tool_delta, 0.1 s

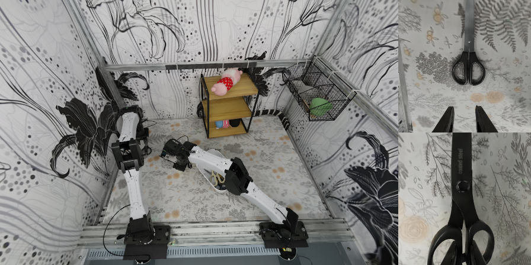R -125 825 466, -18 94 31, 34 -23 91, 16. L -363 772 584, -10 100 -2, 97 10 23, 24. Camera 874, -2 76 65, 100 3 0

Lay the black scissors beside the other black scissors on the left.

R503494538495501498484 L500500500500500500499
